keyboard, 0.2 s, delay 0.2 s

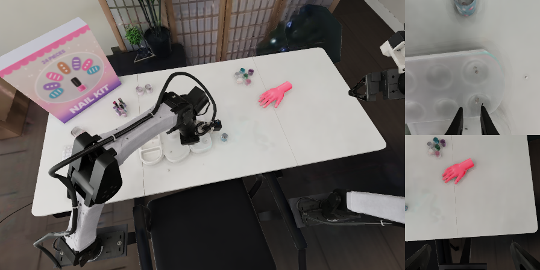R 443 398 321, -7 87 48, 99 1 12, 92. L -34 664 301, 18 98 4, 15 1 -99, 19. Camera 724, 0 90 43, 100 0 0

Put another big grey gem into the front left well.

L> d1 r7 w1 x1
